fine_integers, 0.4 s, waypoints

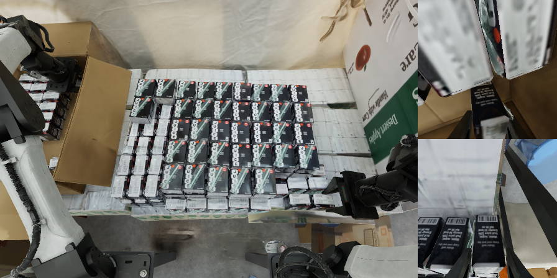R 156 -296 56, -2 36 -93, -100 0 2, 40. L 514 422 57, 27 -11 -96, 95 -16 29, 38. Camera 53 1 631, 43 1 -90, 1 -100 -1
15644,-29648,5558,-20285,20290,3977,4045,51448,42194,5681,22012,18439,1979,3769

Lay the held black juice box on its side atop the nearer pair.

15662,-29441,10925,-20813,20743,2985,3940,50354,42366,6380,22124,18568,1678,3211
